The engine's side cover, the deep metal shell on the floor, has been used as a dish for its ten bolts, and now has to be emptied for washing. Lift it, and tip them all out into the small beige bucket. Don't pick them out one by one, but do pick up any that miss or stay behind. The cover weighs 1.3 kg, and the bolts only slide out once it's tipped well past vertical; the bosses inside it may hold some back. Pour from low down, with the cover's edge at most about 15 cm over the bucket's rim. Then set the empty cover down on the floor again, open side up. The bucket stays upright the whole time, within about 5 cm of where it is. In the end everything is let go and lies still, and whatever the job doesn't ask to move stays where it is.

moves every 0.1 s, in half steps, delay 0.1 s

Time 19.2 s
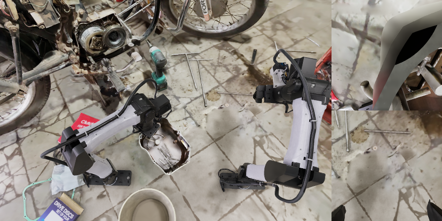C560 R606662358502587549600500495092 L482696337491599512578515439005

L536454545528552525495
L534452543528552525495
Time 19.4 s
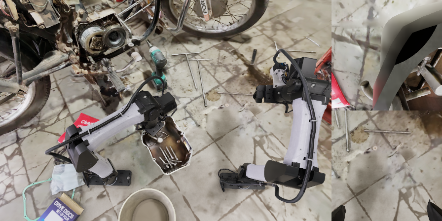C560 R606662358502587549600500495092 L486692339491598518569519430005

L532450541530552523495
L533448539532552523495
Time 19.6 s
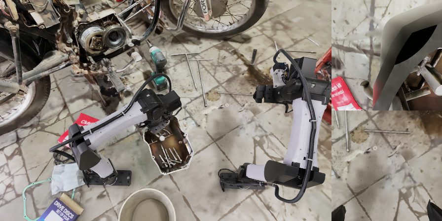C560 R606662358502587549600500495092 L490687341493597523559523422005

L531446535534550521495
L529444531536550521495
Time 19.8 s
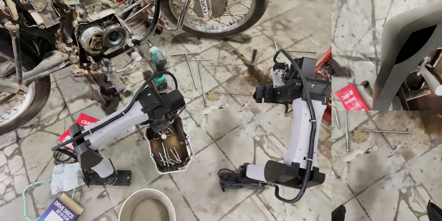C560 R606662358502587549600500495092 L494683342496596529547528416005

L528442527536548519495
L528438523538548519495
